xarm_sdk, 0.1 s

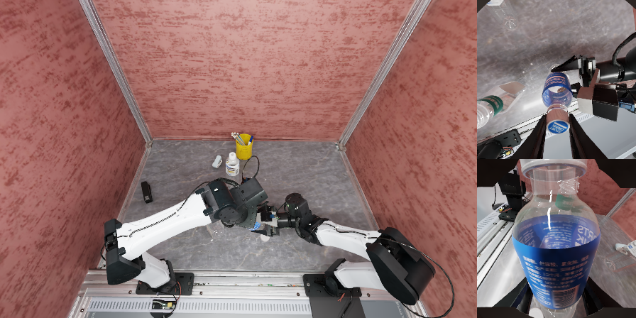R 194 -20 117, 9 92 -38, 97 1 25, 61. L 160 20 230, 25 -27 -93, -29 -94 20, 29. Camera -118 51 875, 64 -1 -77, 1 -100 2
right.set_servo_cartesian([194.2, -20.1, 116.6, 146.4, -62.7, 121.4])
right.set_gripper_position(571)
left.set_servo_cartesian([159.5, 19.7, 229.9, 168.0, -18.2, -13.5])
left.set_gripper_position(274)

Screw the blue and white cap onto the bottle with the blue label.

right.set_servo_cartesian([192.6, -19.9, 116.4, 147.0, -62.9, 121.2])
right.set_gripper_position(189)
left.set_servo_cartesian([159.6, 18.9, 226.1, 168.1, -18.2, -13.7])
left.set_gripper_position(0)
